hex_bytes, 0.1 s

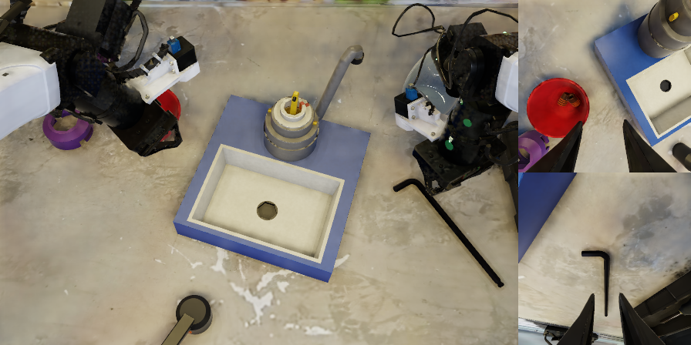R 264 636 329, 4 100 -7, 87 0 50, 31. L -135 598 396, 36 90 24, 66 -6 -75, 53. Camera 696, 0 88 48, 100 0 0

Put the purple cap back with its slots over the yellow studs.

800800800800800800A9277E78E7E380B8107E76CC
